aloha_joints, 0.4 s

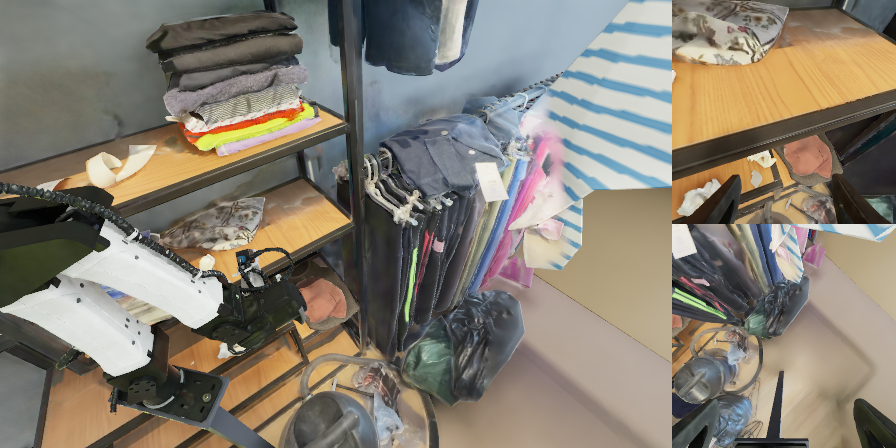R joints -12 77 99 -85 -6 -10, 274 -445 595, 46 0 -89, -1 -100 -1, 94. L joints -57 91 20 1 -61 -72, 241 300 313, 82 34 -46, 41 -91 8, 66. Camera -85 9 840, 70 21 -68, 21 -97 -9
[-0.988, 1.584, 0.355, 0.015, -1.062, -1.258, 0.70, -0.217, 1.353, 1.726, -1.479, -0.099, -0.181, 1.00]

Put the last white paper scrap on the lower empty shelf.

[-0.617, 1.224, 0.258, -0.026, -0.968, -0.912, 0.70, -0.217, 1.353, 1.726, -1.479, -0.099, -0.181, 1.00]
